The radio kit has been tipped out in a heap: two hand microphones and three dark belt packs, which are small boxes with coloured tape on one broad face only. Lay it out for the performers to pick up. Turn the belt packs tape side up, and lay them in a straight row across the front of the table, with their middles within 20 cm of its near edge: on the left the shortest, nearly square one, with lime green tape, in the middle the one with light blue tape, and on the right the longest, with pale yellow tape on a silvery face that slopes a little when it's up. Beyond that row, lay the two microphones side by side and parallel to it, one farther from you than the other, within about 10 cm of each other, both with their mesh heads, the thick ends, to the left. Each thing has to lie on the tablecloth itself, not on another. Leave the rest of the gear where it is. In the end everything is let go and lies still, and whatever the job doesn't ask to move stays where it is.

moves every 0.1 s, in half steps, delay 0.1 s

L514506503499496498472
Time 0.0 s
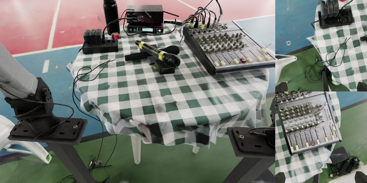C543 R602524370507587548599499487092 L423524387504588548600500493092

L527512504498492497471
L559526508495484493486
L583534511497474492500
L608544513495462489500
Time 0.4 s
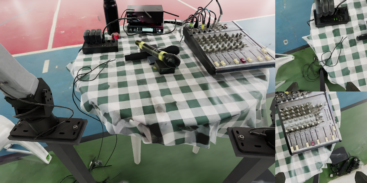C543 R602524370507587548599499487092 L431528388505589546600498493064

L619550515494450487500
L626556521493440486500
L625564524490436485500
L625564526492434484500
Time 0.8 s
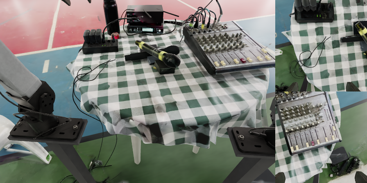C543 R602524370507587548599499487092 L454536390504591541600493506064

L627558527494434485500
L634548530499436484500
L641538532502436482500
L641538532503438479500
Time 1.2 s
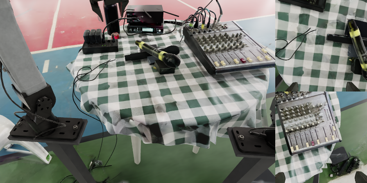C543 R602524370507587548599499487092 L477549392498595533595491531064

L640542531501440480500
L623546528500446483500
L609548525500454486500
L574542520502464489500
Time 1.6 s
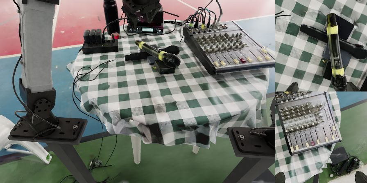C543 R602524370507587548599499487092 L501559397498595530583485553064

L553536517503472491500
L529522514504482495500
L522512514505490494500
L515502511507494495500
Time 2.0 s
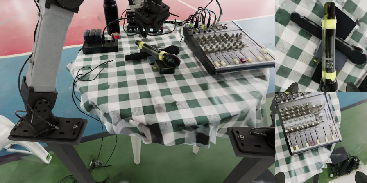C543 R602524370507587548599499487092 L507566398496596528576485563064

L512500507506496498500
L508500504
L508500504
L508500504
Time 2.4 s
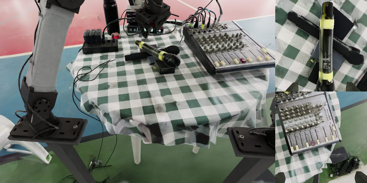C543 R602524370507587548599499487092 L508566399497596528575483564064

L508500504
L508500504
L506500505
L503496505
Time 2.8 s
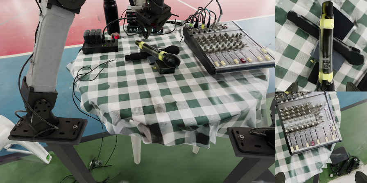C543 R602524370507587548599499487092 L509567399496596529575483564064

L502496503
L501496502
hold
hold
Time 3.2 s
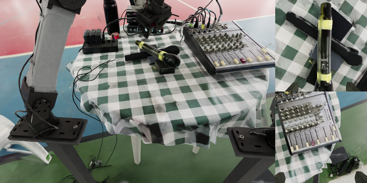C543 R602524370507587548599499487092 L509566399496595530574482565064

hold
L502508503499502498500
L505516507
L504540509494504499500
L501564512491506501500
L498592511488506503500
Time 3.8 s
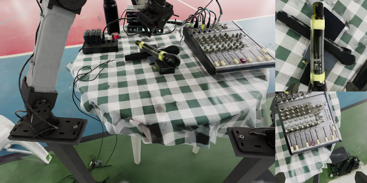C543 R602524369507587548599499487092 L512567402500594534574477564064

L495610511483508504500
L490608510485506506500
L486600505486504505500
L487580499488504503500
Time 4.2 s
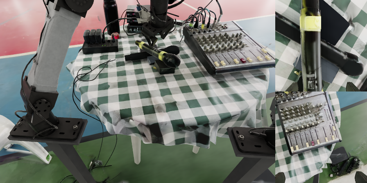C543 R602524369507587548599499487092 L514581406502595532575477562064

L485566496488504503500
L484550494489504505500
L483542492489502505500
L484536491489502505500
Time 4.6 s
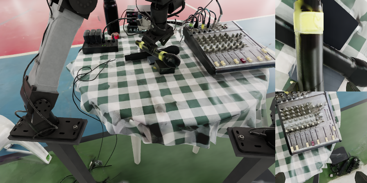C543 R602524369507587548599499487092 L515587407502595532575478562064

L483530492491502504500
L484526491491502504500
L484524491489502502500
L482524491491502504500
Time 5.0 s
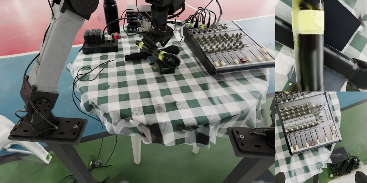C543 R602524369507587548599499487092 L515588407501595531576479562064

L482524491491502504500
L485520493492502503460
L492510496496502501460
L498506497497500499468
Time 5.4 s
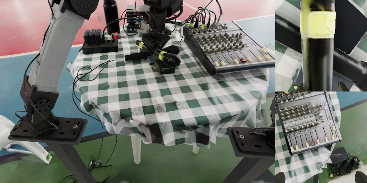C543 R602524369507587548599499487092 L513591406500596528576482562039

L499504496497500499476
L499504496497500499476
L499504496497500499476
L498504497
L499504498
L499502498
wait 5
L499498498
L499492498
L499476498
L501462502
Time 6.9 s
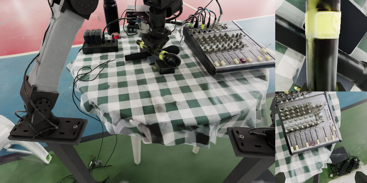C543 R602524369507587548599499487092 L513591406500596528576482562035

L503444501502504499490
L512428507505508494490
L520420508510522490490
L521416505512532489490
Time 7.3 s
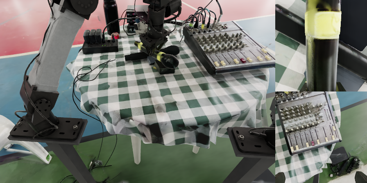C543 R602524369507587548599499487092 L510590403497598521578489561035

L515420494514552488490
L510420483513564487490
L507420476511576485490
L511422473511582485490
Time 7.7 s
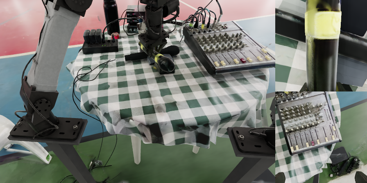C543 R602524369507587548599499487092 L510590399503598518591490541035

L512426472511586485490
L514428471511588485490
L514430471511588485490
L515434468510588483490
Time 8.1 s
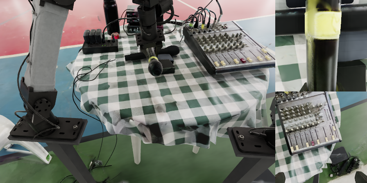C543 R602524369507587548599499487092 L508589393511599512599488502035

L516436467510590483490
L518438466510590483490
L517438464510590483490
L511438463509590484490
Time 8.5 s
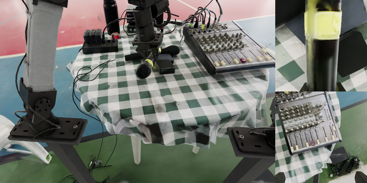C543 R602524369507587548599499487092 L508589387517598502591485461035

L510438462509590484490
L512440460508590483490
L513442462508590483490
L514442464509590482490
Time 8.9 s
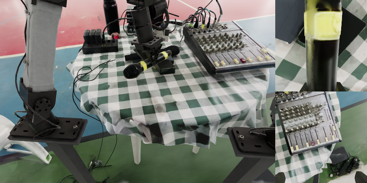C543 R602524369507587548599499487092 L507589380517598490566481428035

L518444466511590480490
L520446469511588480490
L523452470511586480490
L528460474511582480490
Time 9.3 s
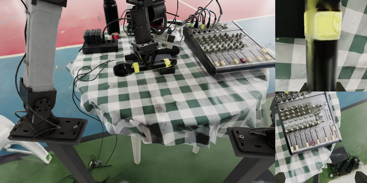C543 R602524369507587548599499487092 L504588374513597480531477408035

L530484480509568482490
L527506486509554484490
L524528493507536488490
L519544492504522492490
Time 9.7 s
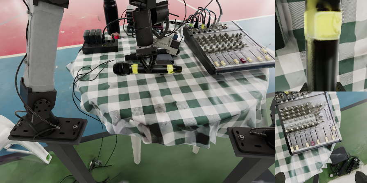C543 R602524369507587548599499487092 L505590370510597477500477403035

L516538492503514493490
L514524493504508495490
L518504495504506495490
L519494496504504495490
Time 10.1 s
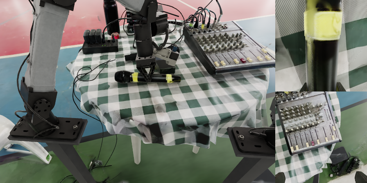C543 R602524369507587548599499487092 L504599370510597476494477403035

L518492498504504495490
L517492496504504495490
L515490497502504496490
L515490497
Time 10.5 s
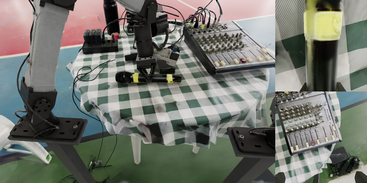C543 R602524369507587548599499487092 L505599370511597477493477403035

L515490497503504498526
L515490497503504498526
L513490501503502498519
L510490508
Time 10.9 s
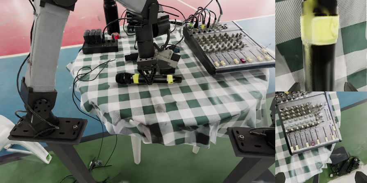C543 R602524369507587548599499487092 L506599368511597476492477403059

L507490510
L506492508
L502496506
L501496504
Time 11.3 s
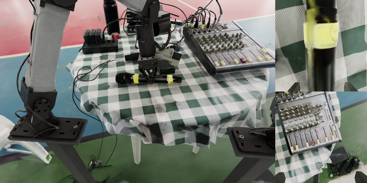C543 R602524369507587548599499487092 L507598369512597477491478403059

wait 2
L498490504
L497482507
R488508503 L497464509
R475514505500496500500 L495448513
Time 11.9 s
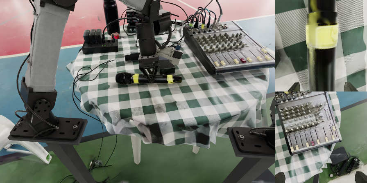C543 R601525369507587548599499487092 L507597369512597477491478403059

R446530510498492501500 L495432518503498493500
R426538512500492500500 L494420526505496489500
R401552514500490500500 L490416528504492478500
R389562518497492499500 L493412529505488465500
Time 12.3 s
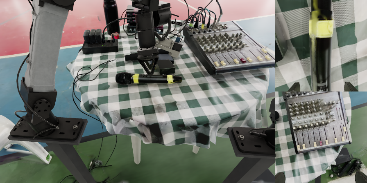C543 R591531372502588547600500497092 L506590371511597477493477403059

R381570518496494501500 L490420524502484453500
R383572520497496499500 L484436516497482446500
R384576521494498499500 L480450506491480444500
R383580524493496497500 L481454501488482443500
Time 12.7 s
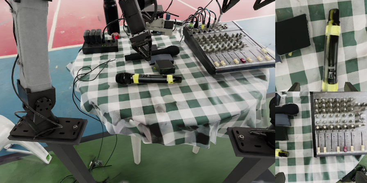C543 R568542376495589546599500511092 L505579379536592484499483401059

R383584527493496497500 L482452498488482440500
R382582525494494499500 L484448499489482437500
R383580524494494499500 L485446496487480439500
R383582524493492497500 L484446494484480438500
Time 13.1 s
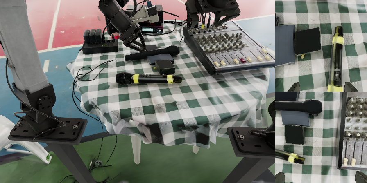C543 R546556380491590543598500520092 L502573384563577491505484401059

R398580521495494496500 L483446492483480439500
R411572522498496497500 L480446492480480439500
R438552523502498499500 L482446491480482439500
R457542522 L478450489477482441500
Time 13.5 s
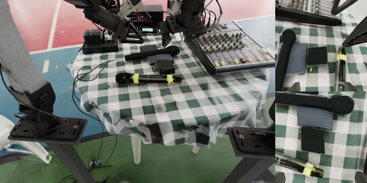C543 R529570383489592537596500527092 L500565389585552502513484402059

R476526519 L477454487472484442500
R489520512 L474460486468484442500
R496512508 L474472484463488450500
R499512503 L473486482456490457500
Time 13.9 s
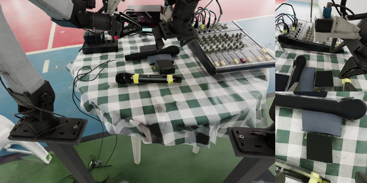C543 R525574385488591539596501528092 L497554393597518514517486402059

R501512502 L479506487454494471500
R501512502 L483526492450494481500
R499510503 L488526493462496490500
R499510503 L490524492471498496500
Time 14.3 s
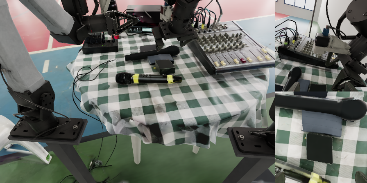C543 R525574385488591539596501528092 L495550393599501517516474405059

R500510500 L491522494480498499500
R500506500 L492522496488498501500
L492522496489498502500
L491522494491498501500
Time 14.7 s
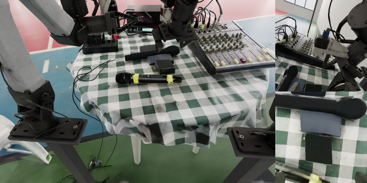C543 R525575386490592539596499527092 L495550392599500517516467407059

L492516496494498502500
L496510498
L498504501
hold
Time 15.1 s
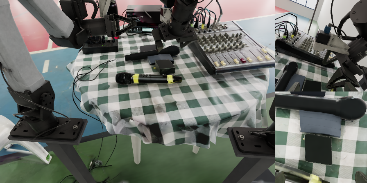C543 R525576386490591539596499526092 L494552392598501517517465408059

hold
R497508502
R495518503
R495538506498498501500
R493552507
R492570510497496499500
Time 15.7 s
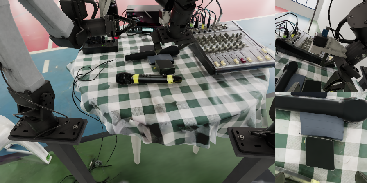C543 R524579387489591540596500526092 L494553392598502518517464408059

R493580512
R498580511496496498500
R501572509496496498500
R503554508
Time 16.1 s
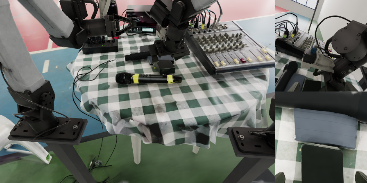C543 R522592389489591540596500527092 L494553392598502518517464408059

R502540506
R501524504
R502516503
R501508502
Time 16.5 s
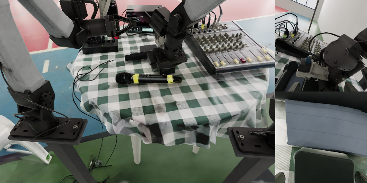C543 R521599390489591540596499527092 L494553392598502518517464408059

R503504501
hold
hold
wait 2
R501500502498498501460
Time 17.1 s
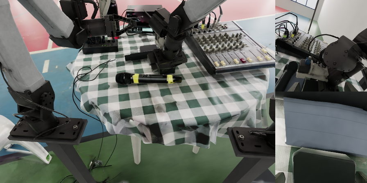C543 R521600390489591540596499528092 L494553392598502518517464408059

R501500502498498501460
R501500502498500501465
R501500502498500501475
R501500502498500501475
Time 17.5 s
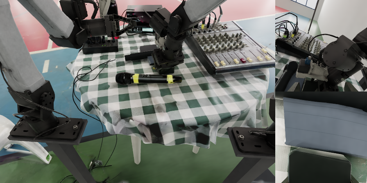C543 R521600390489591540596499529062 L494553392598502518517464408059

R501500502498500501475
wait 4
R501492502
R501482502
R501460502
R499438503
R494408509503502508490
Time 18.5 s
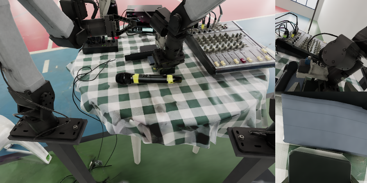C543 R523600389490593536596498530062 L494553392598502518517464408059

R486382515506502513490
R476366526509506528490
R470362530509508542490
R469380526500512556490
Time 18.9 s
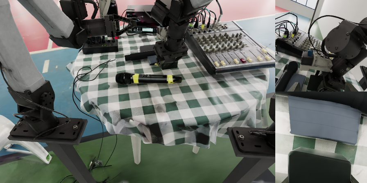C543 R523591388488594532596502529062 L494553392598502518517464408059

R469396519492512566490
R466404514486514575490
R459402511486512582490
R458404502483512585490
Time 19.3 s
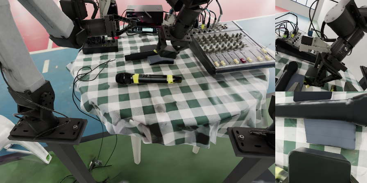C543 R522581393465589529593531519062 L494553392598502518517464408059

R462410490478510585490
R463414484474508583490
R464412483473508584490
R464408483473508584490
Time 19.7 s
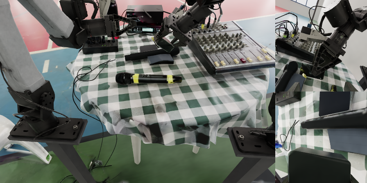C543 R518574396435571527575566508062 L494553392598502518517464408059

R468406481470506584490
R471408479467504583490 L511500502500500500532
R474412476464504582490 L521500503500500500532
R480422475460502573490 L533500506500500500515
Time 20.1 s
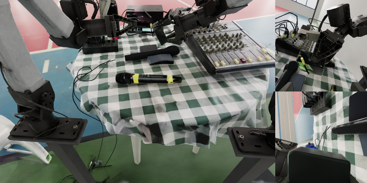C543 R513565398413539529541591501062 L494553392598502518517464408083

R486440473455498562490 L543494510
R490462478457496547490 L545488513
R492482484459496533490 L543480517505498497500
R495494489467498520490 L530480516505498497500
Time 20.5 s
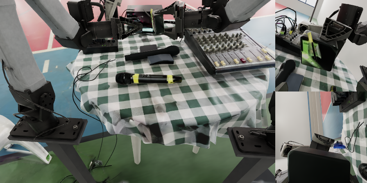C543 R511555397405512528510599491062 L499556392599504517517462409091

R495492493478498510490 L519480514505498497500
R497490495487498506490 L514478510505498497500
R497488495495498503490 L513478508505498497500
R498490497 L513478508507500495500
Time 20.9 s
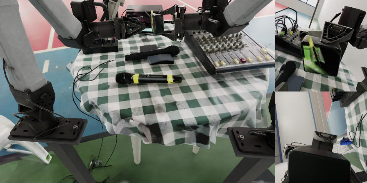C543 R511555396404510527505598481062 L501556393598504518518462409091

R496490498 L509482506
R496490498 L507488503
R496490498 L503494501
R496490498 L502496499
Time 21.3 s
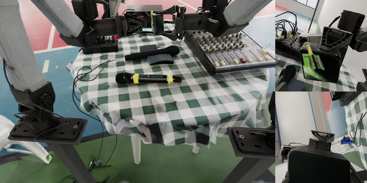C543 R511555396404510526504598479062 L502554394598502518517463409091

R497490499
R500490500
R500490500
R498490501
